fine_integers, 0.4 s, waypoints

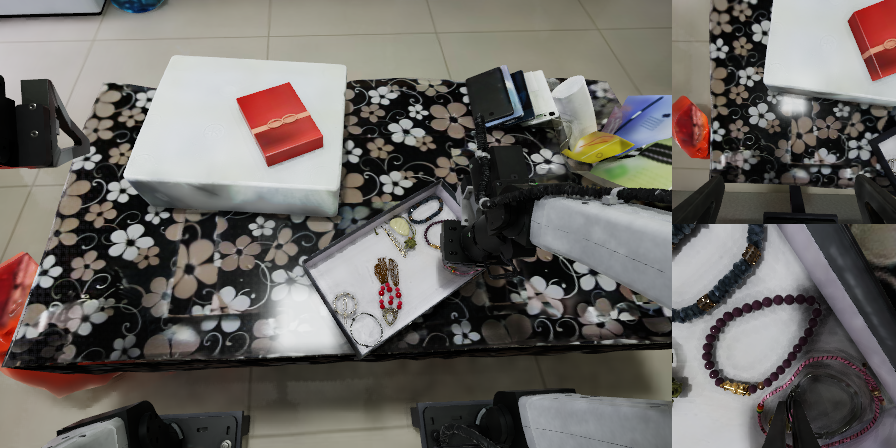R 268 -230 17, 19 -1 -98, -11 -99 -1, 5. L 273 280 313, 45 1 -89, 4 -100 1, 94. Camera 52 0 566, 46 -3 -89, -4 -100 2
26756,-22968,1744,-31218,1722,-3045,504,27280,27980,31307,-30501,-630,-7332,9400

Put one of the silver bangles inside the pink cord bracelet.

26766,-23067,1809,-31361,1646,-3044,2004,27265,27979,31316,-30499,-623,-7332,9400
